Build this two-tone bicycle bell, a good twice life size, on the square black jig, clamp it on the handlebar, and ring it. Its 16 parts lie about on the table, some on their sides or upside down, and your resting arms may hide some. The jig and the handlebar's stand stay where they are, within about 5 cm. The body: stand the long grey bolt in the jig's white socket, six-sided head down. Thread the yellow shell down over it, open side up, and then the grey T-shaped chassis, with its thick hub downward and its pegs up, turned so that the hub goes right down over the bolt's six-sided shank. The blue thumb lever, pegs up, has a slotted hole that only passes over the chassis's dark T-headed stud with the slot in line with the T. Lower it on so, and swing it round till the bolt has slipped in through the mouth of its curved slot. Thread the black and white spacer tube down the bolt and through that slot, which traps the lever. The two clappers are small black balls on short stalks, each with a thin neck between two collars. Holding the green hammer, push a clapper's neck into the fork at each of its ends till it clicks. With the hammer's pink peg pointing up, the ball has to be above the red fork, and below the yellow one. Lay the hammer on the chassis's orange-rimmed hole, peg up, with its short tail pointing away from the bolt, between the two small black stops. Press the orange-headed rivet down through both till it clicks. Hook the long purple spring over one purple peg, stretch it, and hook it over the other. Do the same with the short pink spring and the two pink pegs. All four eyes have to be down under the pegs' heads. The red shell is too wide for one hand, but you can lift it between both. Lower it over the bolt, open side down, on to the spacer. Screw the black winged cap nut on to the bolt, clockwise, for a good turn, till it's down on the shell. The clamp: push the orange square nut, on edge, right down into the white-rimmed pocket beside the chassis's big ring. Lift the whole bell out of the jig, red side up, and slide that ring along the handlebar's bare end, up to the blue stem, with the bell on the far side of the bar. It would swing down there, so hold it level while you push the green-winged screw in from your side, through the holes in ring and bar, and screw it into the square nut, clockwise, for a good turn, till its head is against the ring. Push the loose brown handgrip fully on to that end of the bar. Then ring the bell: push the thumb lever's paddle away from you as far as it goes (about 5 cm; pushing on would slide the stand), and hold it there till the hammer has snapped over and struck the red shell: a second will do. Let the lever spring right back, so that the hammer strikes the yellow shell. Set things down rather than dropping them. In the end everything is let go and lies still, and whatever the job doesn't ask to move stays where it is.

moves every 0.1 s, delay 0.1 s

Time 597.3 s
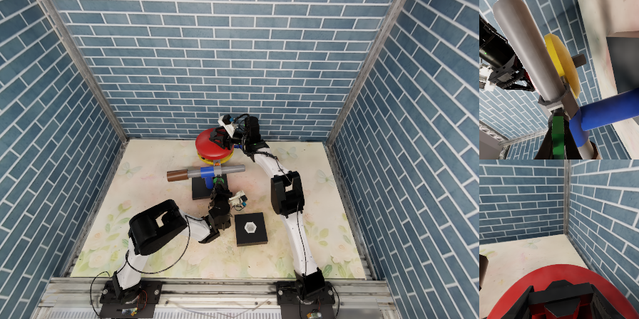C551 R473668424404509526526497597054 L481688378484499599462593494008

hold
hold
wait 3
L500500501500500499540
L500500501500500499540
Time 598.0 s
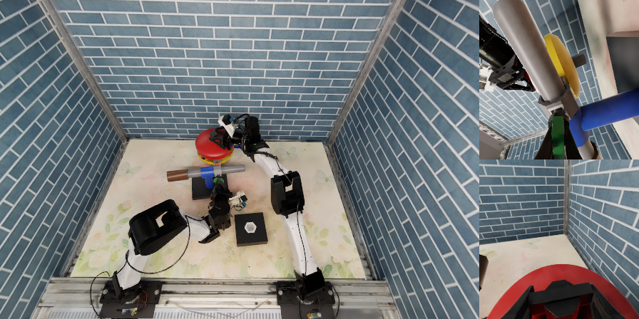C551 R473668424404508526526497597054 L481688378484500599462592494014

L499500500500500499539
R501502501 L500498499501500498513
R501503501 L501498499501500498507
R501503502 L501498499
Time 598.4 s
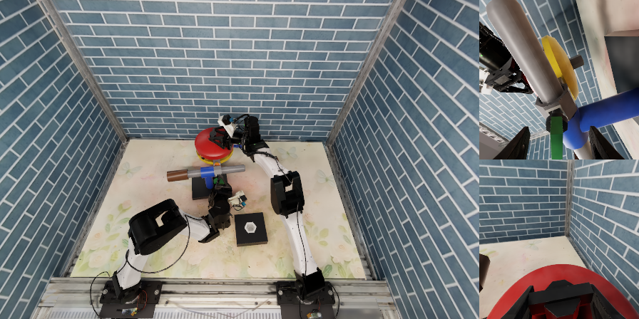C551 R473668424403507525524495597054 L481688378484500599461592494058

R501503501 L501498499
R501503501 L501498499
R501503501 L502499499501500497500
R501503501 L503500499501499496500
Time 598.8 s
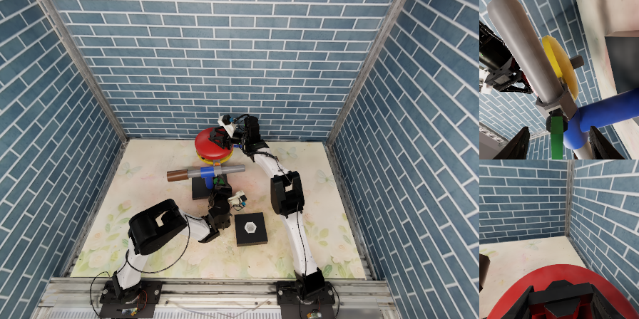C551 R473668424403507525524495597054 L481688378484500599462592494059

R501503501 L502500499505499475500
R501503501 L501501500508499454500
R500502501 L500501500510499437500
R500503501 L500500500511499428500
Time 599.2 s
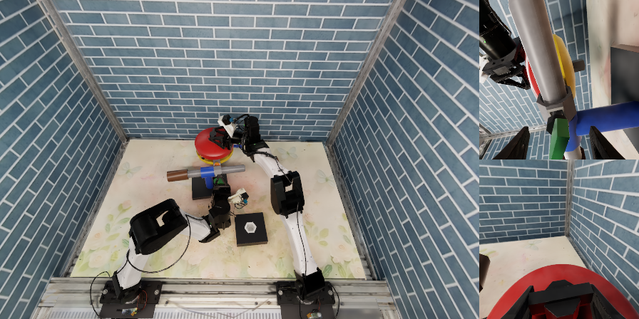C551 R473668424403507525524495597054 L481688379484500599487599498059

R500502500 L500500500512499423500
R501502500 L500500500512499422500
R500502500 L500499499512500421500
R500502500 L500499499512500421500
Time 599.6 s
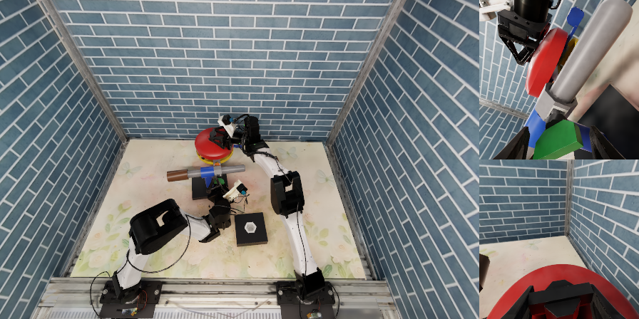C551 R473668424403508525525496597054 L480690379483501599556582508059

L500498499512500421500
L499498499512500421500
L499498499512500421500
L499498499512500421500
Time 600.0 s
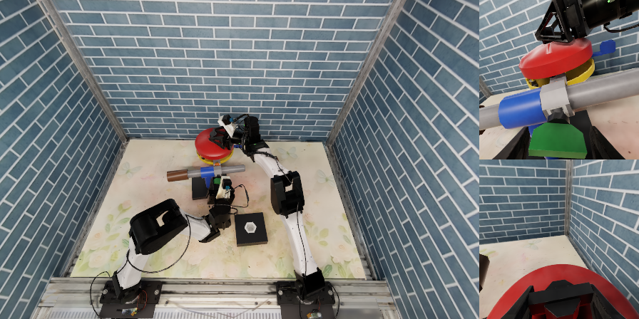C551 R473668424404508525525496597054 L480691379484502599597517516059

L499498499512501421500
L499498499512501421500
L500498499512501421500
L500499498512501422500
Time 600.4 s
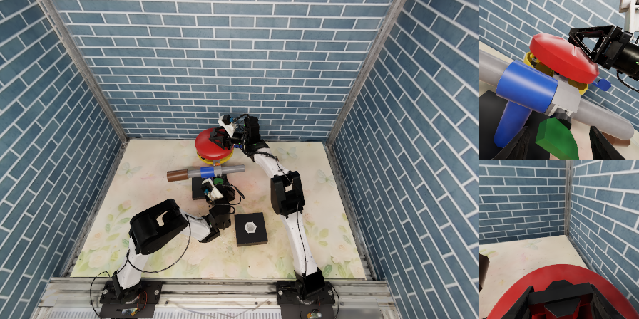C551 R473668424404508525525496597054 L481691379485502599580442513059

L499499498508501444500
L499500498505501467500
L499501498502501485500
L499501498500501494500
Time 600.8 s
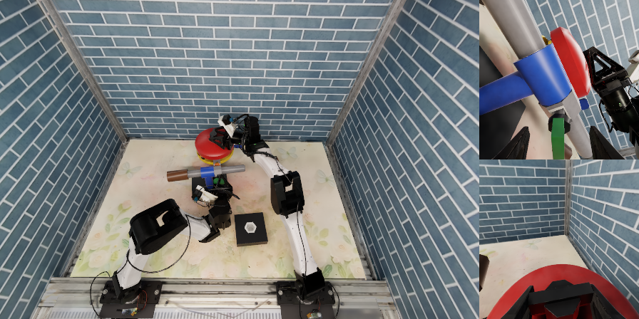C551 R473668424404508525525497597054 L482691379486501599537407506059

L499502498
L499503498
L499503498498501504500
L499501499499500504500
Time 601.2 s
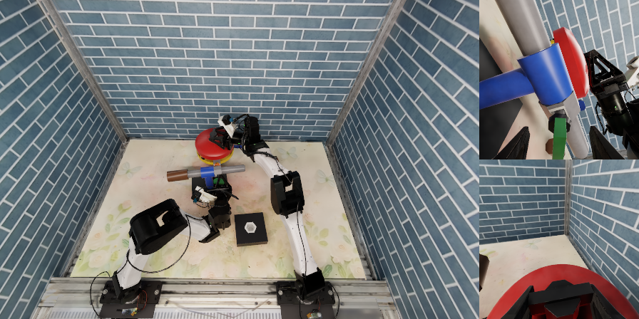C551 R473668424404508526525497597054 L482691379487501599532405506059

hold
L499498500
L499497500
L500498500
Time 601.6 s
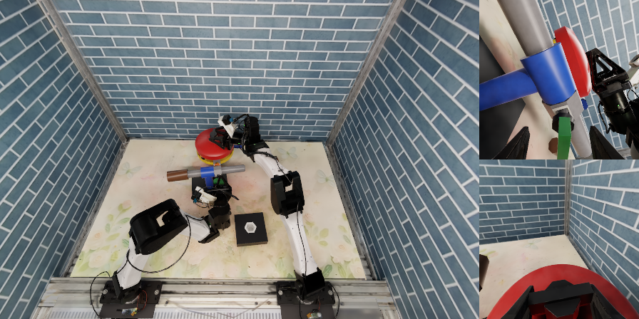C551 R473668424404508526525497597054 L482692379487502599533406506059

L500498500
L499498500
L499498500
L500498500
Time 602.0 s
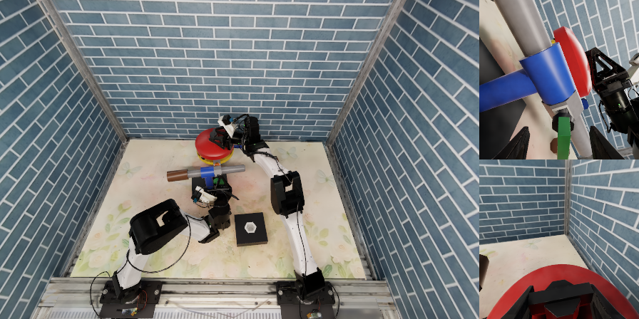C551 R473668424404508526526497597054 L482692379487502599535407506059

L500498500
L500498500
L499498500
L500498500
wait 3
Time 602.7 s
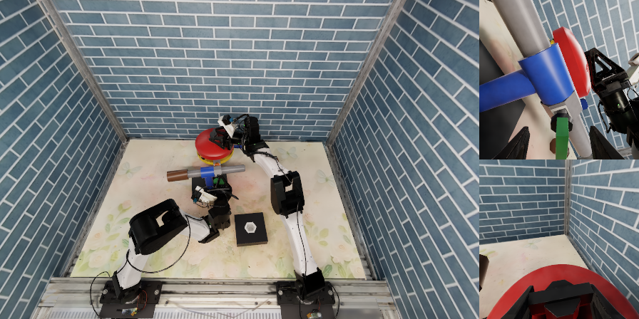C551 R473668424404508526526497597054 L482691379487502599535407506059

L500499500500500500483
L500498500500500501483
L499497500499500502473
L499497500499499503482
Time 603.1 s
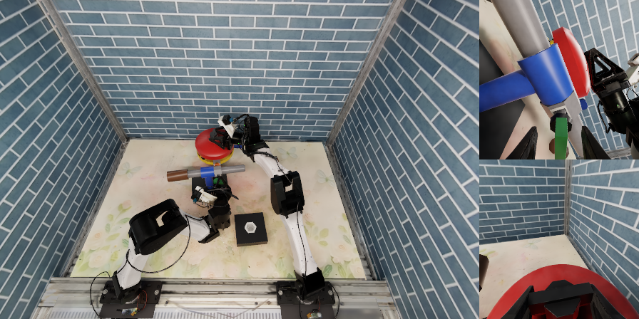C551 R473668424404508526526497597054 L482691379487501599535406506038

L500499500499499503466
L500502500499499503474
L500501500500500502491
L501500501500500501492
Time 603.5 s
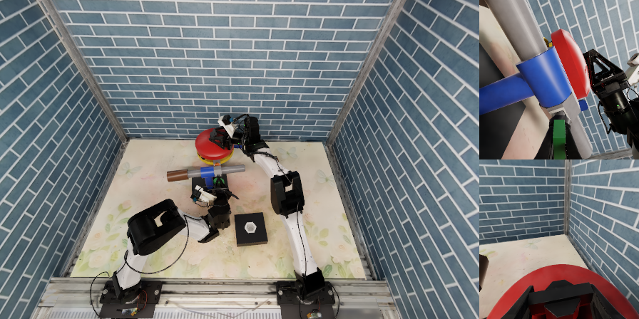C551 R473669424404508526526497597054 L482691378486502599537407507008

L501500500500500500492
hold
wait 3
L501500501497500519492
L501500501494500539492
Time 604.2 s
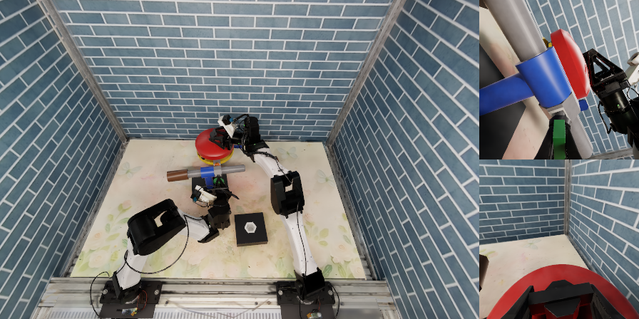C551 R473669424404508526526497597054 L482691378486502599539408507008

L500500502491500556492
L500500502490500564492
L500500502489500569492
L501501502489500571492
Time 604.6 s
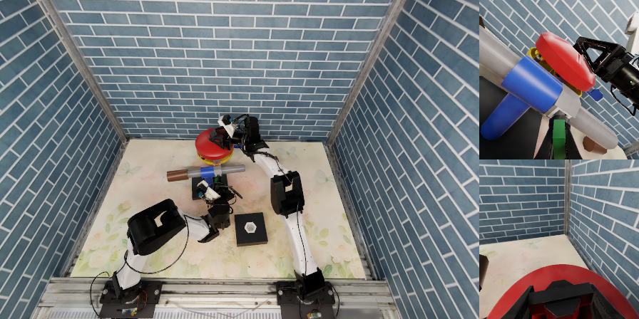C551 R473669424404508526526497597054 L481690378486502599582444513008

L501501502488500572492
L501501503488500573492
L501501503488500573492
L501501504488500573492
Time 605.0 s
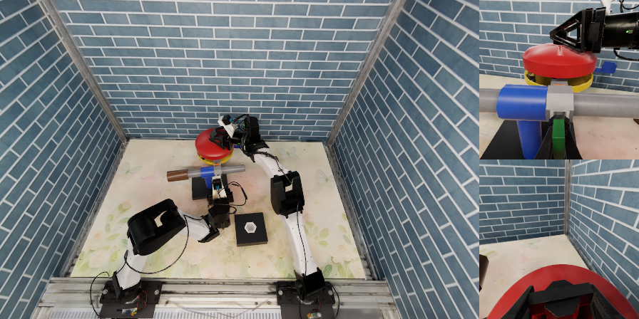C551 R473669424404508526526497597054 L480690378485502599599502515008

L500501506488500573492
L500501506489500573492
L499501506489499573492
L499501507489500572492
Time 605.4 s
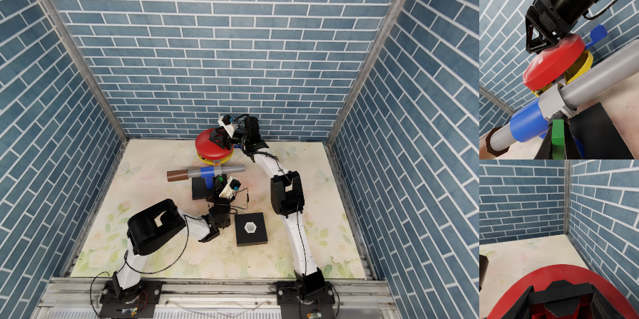C551 R473669424404508526526497597054 L480689379484502599574566511008

L499501508489499572492
L498501509489500572492
L500500500500500500492
L500500500500500500492
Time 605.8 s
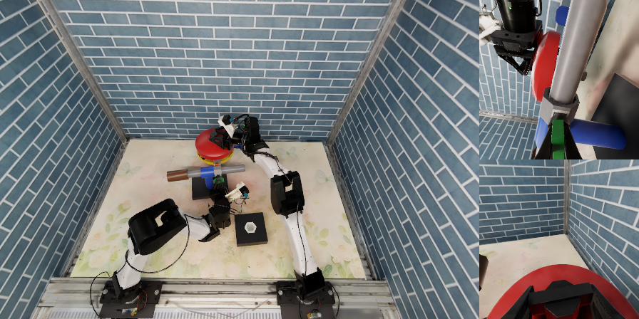C551 R473669424404509526526498597054 L481688379484501599522598503008

L500500500501500495492
hold
hold
L500500500500500499540
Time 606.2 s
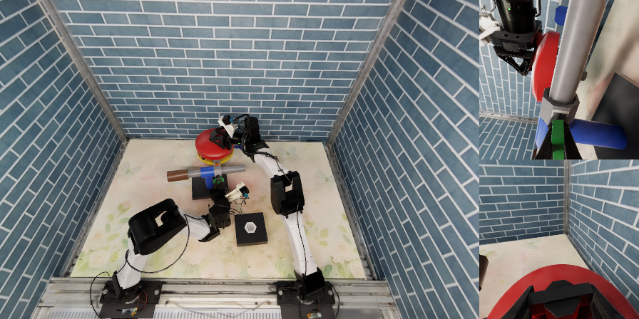C551 R473669424404509526526498596054 L481688379484501599523597503008

L500500500500500499540
L500500500500500499539
L500500501500500499514
L500500500500500499507
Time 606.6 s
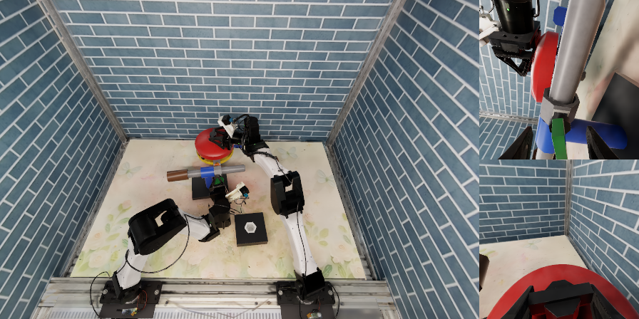C551 R473668424404508525525496597054 L481688379484501599523597503055

R501501501
R501501501
R501501501
hold
L500501500
L500501500504501477500
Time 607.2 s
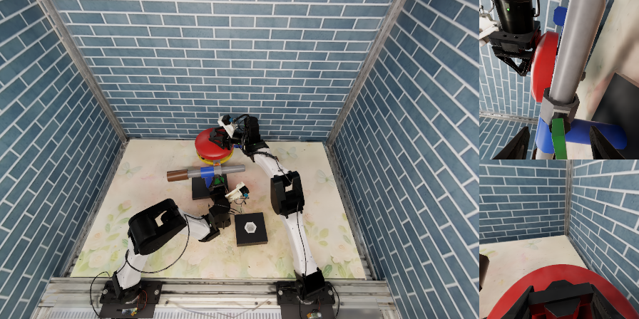C551 R473668424404508525525496597054 L481688379484501599524597503059

L500500500508501455500
L500501500510500438500
L500501500512500428500
L500501500513500424500
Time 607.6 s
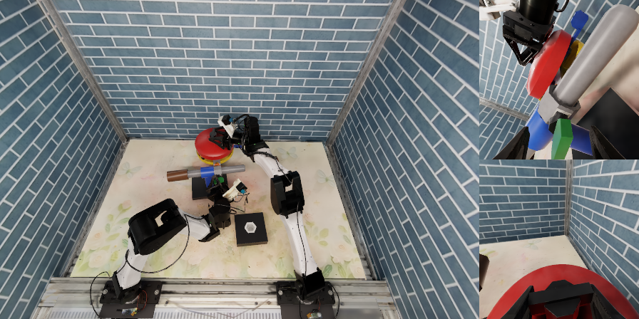C551 R473668424404508525525496597054 L480689379484501599559580509059

L500501500513500421500
L500501500513500420500
L500501500513501420500
L500501500513500420500
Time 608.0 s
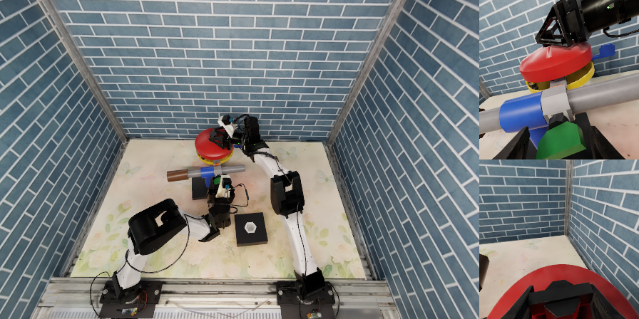C551 R473668424404508525525496597054 L480690379484502599597517515059

L500501500513500420500
L500502500513500420500
L500502500513500420500
L500502500513500420500
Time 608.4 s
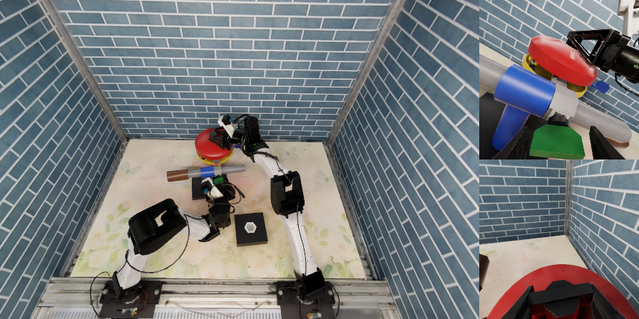C551 R473668424404508525525496597054 L481690379485502599580442513059

L500502500513500421500
L500502500513500421500
L500502500513500421500
L500503501509501444500
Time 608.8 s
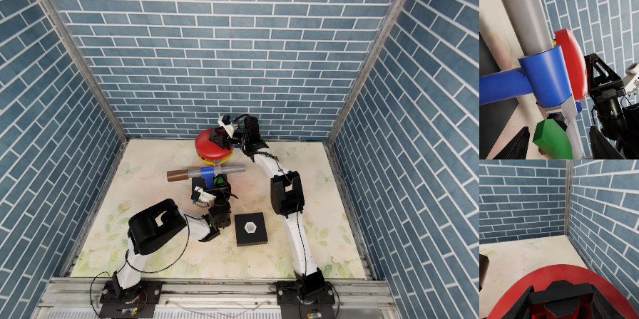C551 R473668424404508525525496597054 L482690379486501599514401503059

L500503500505500466500
L500503500502500484500
L500503500501500493500
L500503500
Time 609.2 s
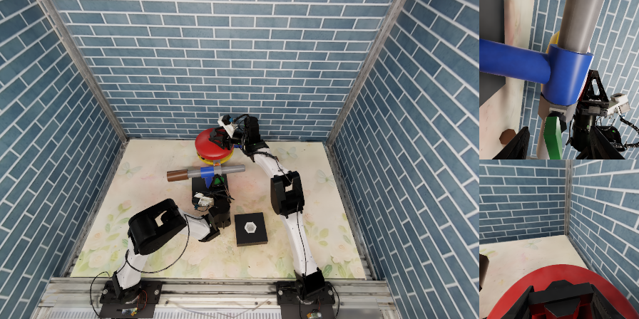C551 R473668424404508526525496597054 L483689379486501599476403497059

L500503500
L500503500
L500503500
L500503500
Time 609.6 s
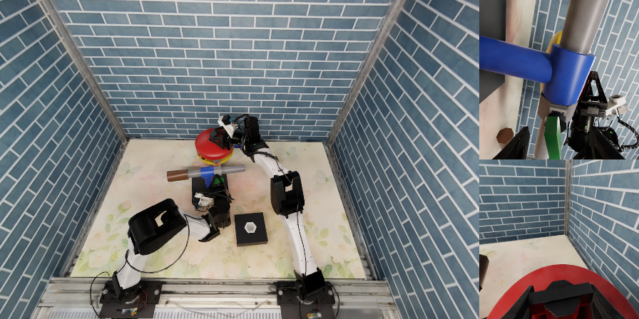C551 R473668424404508526525497597054 L483689379486500599474404497059

L500503500
L500504500
L500503500
L500504500
L500504500
L500504500
L500502500
hold
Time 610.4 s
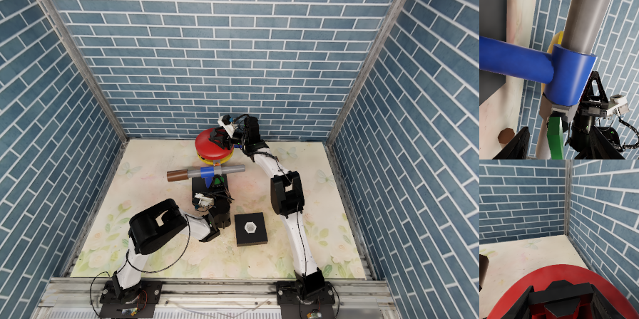C551 R473668424404508526525497597054 L483690379486501599475403497059

hold
hold
L500500500500500498483
L500501500500500495483
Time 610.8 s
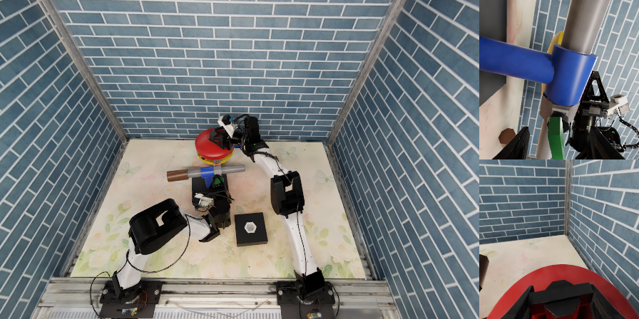C551 R473668424404508526525497597054 L483690379486501599475403497055

L500501500501500492473
L500501501501500490482
L499501501501500492466
L499501500500500495474
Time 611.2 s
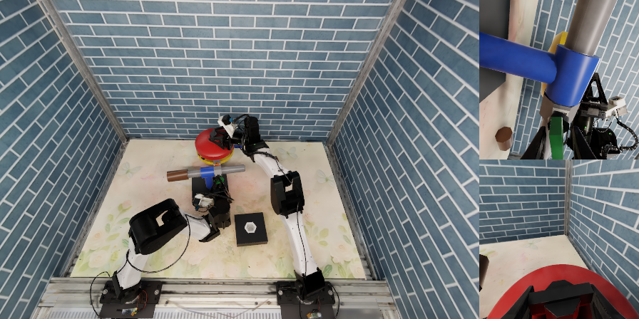C551 R473668424404508526526497597054 L483690379487501599469405496008

L499501500500500497491
L499500501500500497492
L499501500500500498492
hold
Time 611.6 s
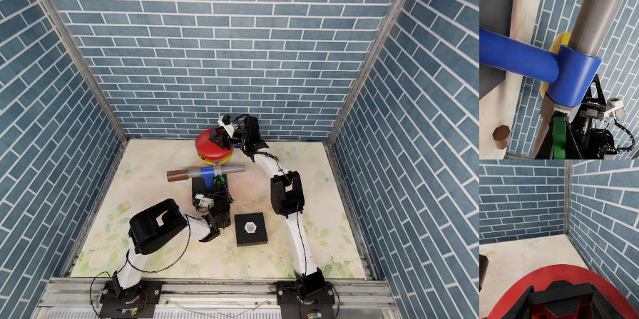C551 R473669424404509526526497597054 L483690379487501599467406496008

hold
hold
hold
L499501500496500519492
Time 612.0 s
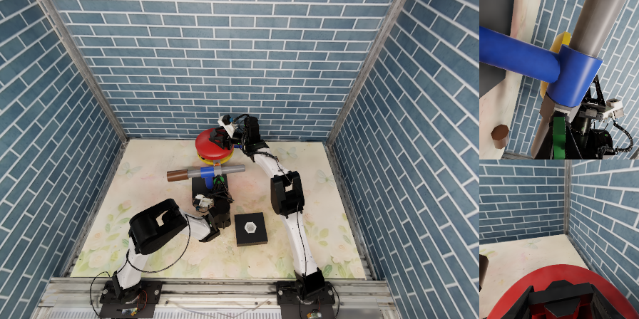C551 R473669424404509526526497597054 L483690379487501599466406496008

L499501501493500538492
L499500501491500554492
L499500502489500564492
L499500503489500568492
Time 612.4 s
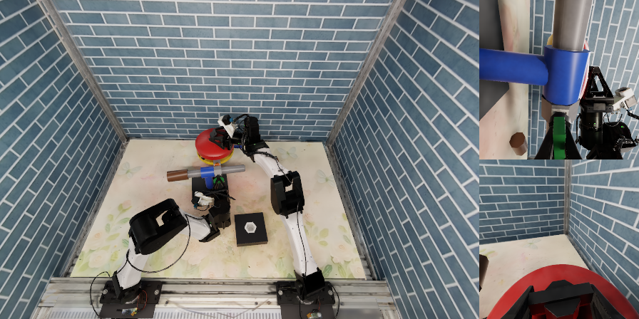C551 R473669424404509526526497597054 L483690379486501599495400500008

L499500503489499570492
L499500503488499571492
L499500503488499572492
L499499504489499571492
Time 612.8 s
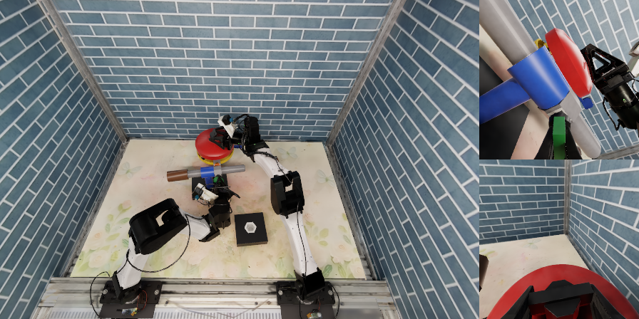C551 R473669424404509526526497597054 L482691380486502599555417509008

L499499504489500572492
L499499504489500571492
L499499505489499571492
L500499505490500563492
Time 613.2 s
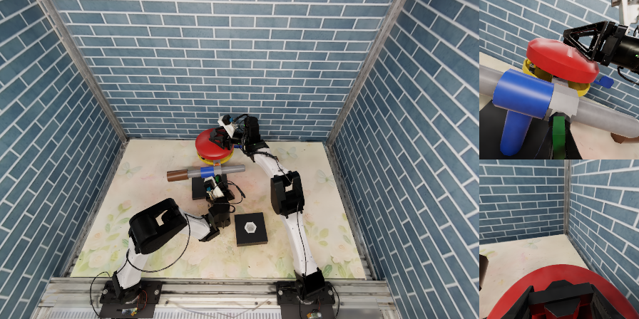C551 R473669424404509526526497597054 L481691380485502599594469515008

L500499505492500555492
L500499505493500548492
L500499506493500545492
L500499506494500543492
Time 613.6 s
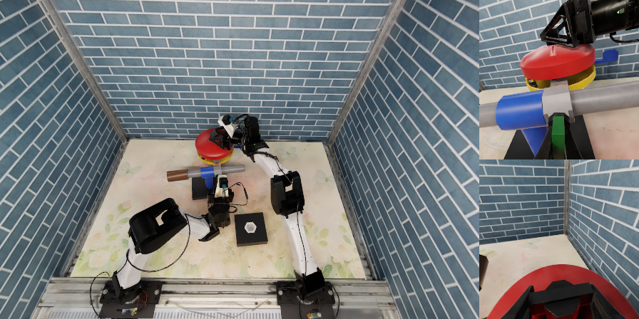C551 R473669424404509526526497597054 L480690380484502599597521515008

L500499506494500543492
L500499507494500542492
L500499507494500541492
L500499509494500541492
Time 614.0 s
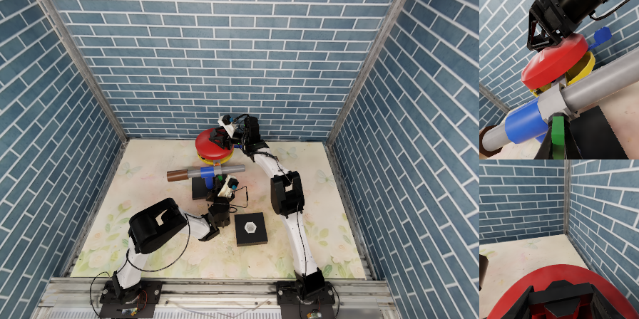C551 R473668424404508526526497597054 L480689380484501599581557512008

L500499509494500541492
L501499510494500541492
L501499510494500541492
L500499510494500541492
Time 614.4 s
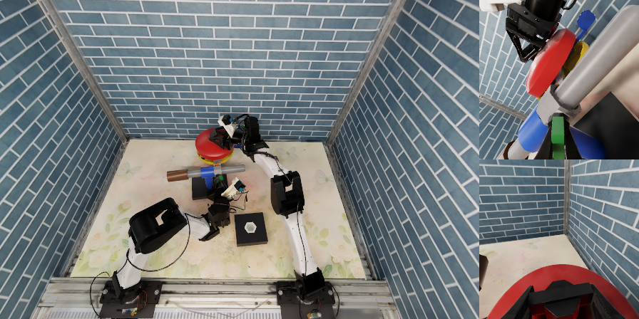C551 R473668424404508526526497597054 L480689380484501599554584508008

L501500509494501541492
L501500509494501541492
L501500510494501541492
L501500509494501541492
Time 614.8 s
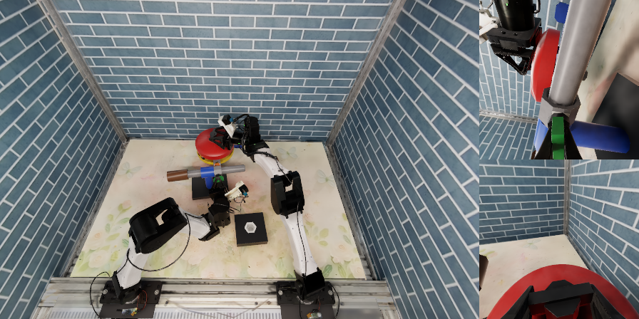C551 R473668424404508526526497596054 L480688380483500599520598503008

L501500510494501541492
L501500509493501541492
L501500510493501541492
L501500509495501531492
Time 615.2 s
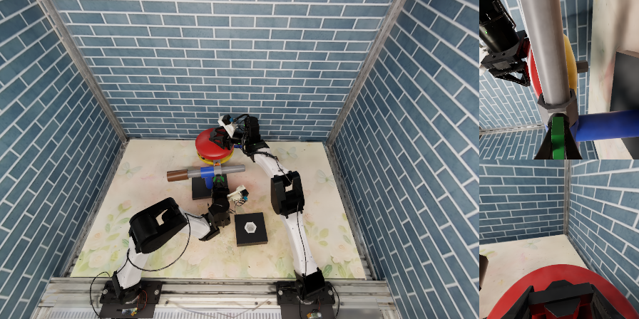C551 R473668424404508526526497597054 L480688381484499599484599498008

L500500500500500500492
L500500500500500500492
hold
hold
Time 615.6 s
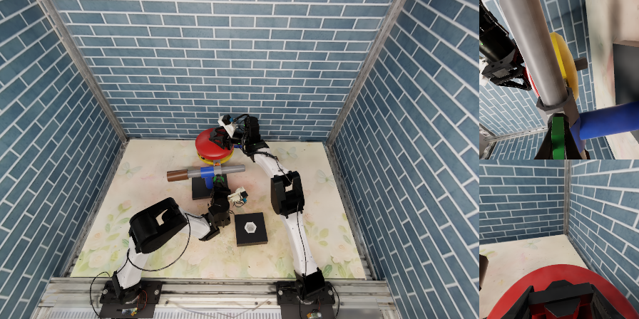C551 R473668424404508526526497597054 L480688381484499599474597496008

hold
L500500501499500507492
L500500501498500512492
L500500501497500517492
L500500501497500521492
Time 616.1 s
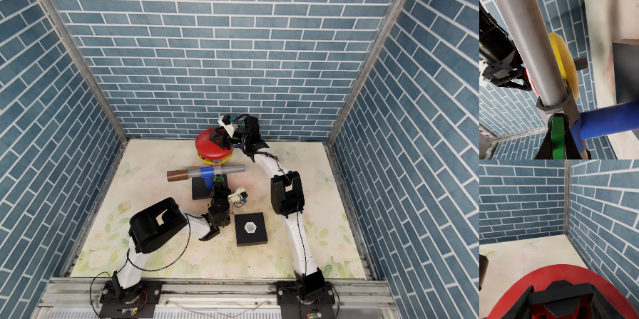C551 R473668424404508526526497597054 L480688381484499599471596496008

L500500500500500500492
L500500500500500500492
hold
hold
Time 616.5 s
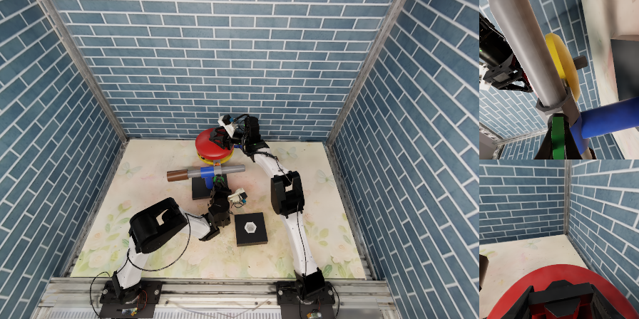C551 R473668424404508526526497597054 L480688381484499599467594495008

R500500500500500500525 L500500500500500500515
R500500500500500500525 L500500500500500500515
R500503501499500500516 L500500500500500500512
R502523508492504497500
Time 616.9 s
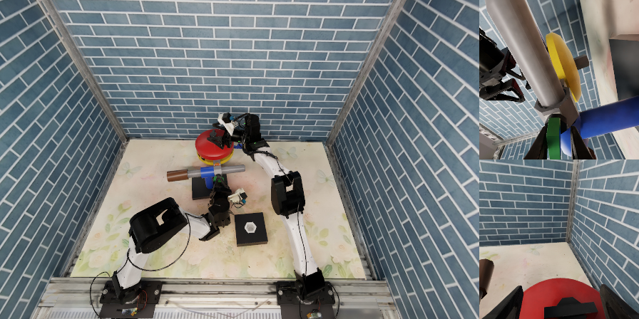C551 R472659421402502522521488597077 L480688381484500599466594494021

R503544514486506495500 L500498500
R504552516484506494500 L500497500
R504551515484506494500 L500497500
R503548513486505495500 L500498500
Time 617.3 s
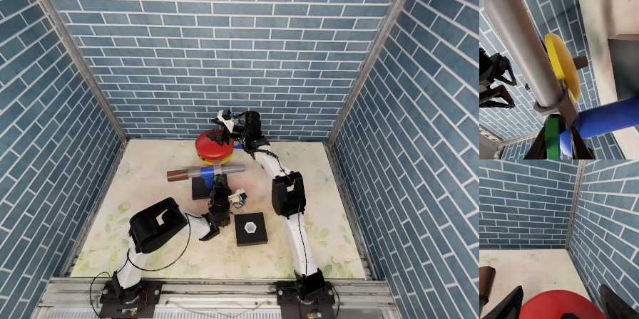C551 R472656421402500521521486597077 L480688381484500599466594494022

R502541510488504496500 L500498500
R502524506492502497500
R502505502
R501492499
